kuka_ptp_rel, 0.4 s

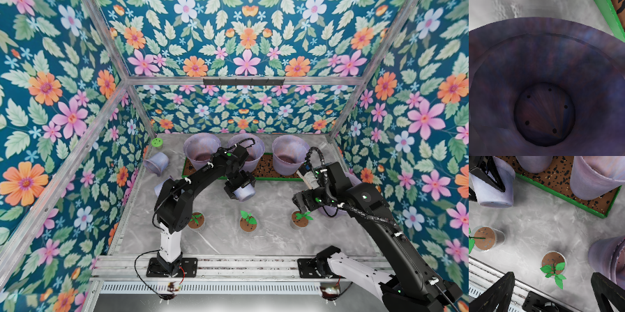R joints 25 58 73 -74 0 0, 205 -209 247, 44 20 -87, 42 -91 1, 90. L joints -37 111 96 -65 23 -70, 286 10 123, -12 -40 -91, 53 -80 28, 89. Camera -107 58 890, 62 0 -79, 0 -100 0

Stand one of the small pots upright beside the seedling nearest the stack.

R: GRIP(90.6)
L: PTP_REL {A1 -5.01, A2 4.56, A3 6.22, A4 1.37, A5 1.18, A6 10.07}
L: GRIP(83.9)
